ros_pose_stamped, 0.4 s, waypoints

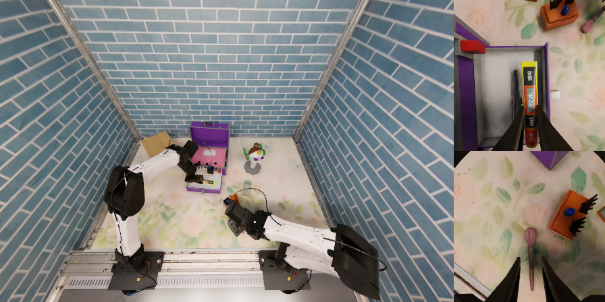R 154 -104 39, 33 27 -91, 63 -78 0, 33. L 345 68 73, -9 -40 -91, -99 9 6, 19. Camera -54 -58 801, 64 -1 -77, -1 -100 1
right_pose: {position: {x: 0.1537, y: -0.1045, z: 0.0389}, orientation: {x: -0.920, y: -0.326, z: -0.205, w: 0.072}}
right_gripper: {position: 0.0325}
left_pose: {position: {x: 0.3448, y: 0.0680, z: 0.0733}, orientation: {x: 0.662, y: -0.719, z: 0.119, w: 0.173}}
left_gripper: {position: 0.0189}

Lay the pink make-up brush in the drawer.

right_gripper: {position: 0.0333}
left_pose: {position: {x: 0.3439, y: 0.0664, z: 0.0734}, orientation: {x: 0.660, y: -0.719, z: 0.120, w: 0.181}}
left_gripper: {position: 0.0070}
